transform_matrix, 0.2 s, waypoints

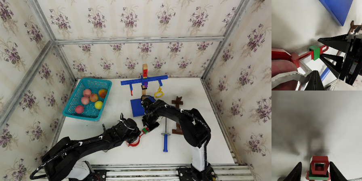R 276 -46 28, -13 23 -96, -81 -58 -3, 47. L 228 11 78, 41 -56 -72, 43 -59 69, 0. Camera -113 27 923, 63 0 -78, -2 -100 -1
right matrix: 0.569 -0.813 -0.128 0.276 -0.779 -0.582 0.232 -0.046 -0.263 -0.032 -0.964 0.028; gripper: 0.047
left matrix: 0.809 0.425 0.405 0.228 0.588 -0.587 -0.557 0.011 0.001 0.689 -0.725 0.078; gripper: 0.000

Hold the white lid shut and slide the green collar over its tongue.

right matrix: 0.563 -0.814 -0.144 0.260 -0.784 -0.581 0.216 -0.032 -0.259 -0.009 -0.966 0.024; gripper: 0.048
left matrix: 0.808 0.449 0.381 0.223 0.589 -0.616 -0.523 0.019 0.000 0.647 -0.762 0.067
